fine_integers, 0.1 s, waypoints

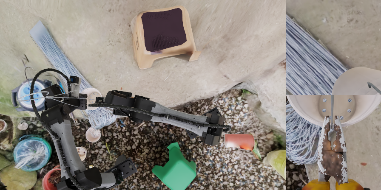R 329 63 181, 29 40 -87, 80 -60 -1, 57. L 435 183 143, 20 -34 -92, -58 -80 17, 9. Camera 274 -43 982, 3 -2 -100, -50 -86 0
32927,6307,18100,-25333,-12593,-6640,5688,43492,18347,14276,27109,-8348,4272,934

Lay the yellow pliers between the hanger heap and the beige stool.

34234,3548,19242,-25496,-12587,-6455,1549,43444,18156,14385,27082,-8319,4307,0
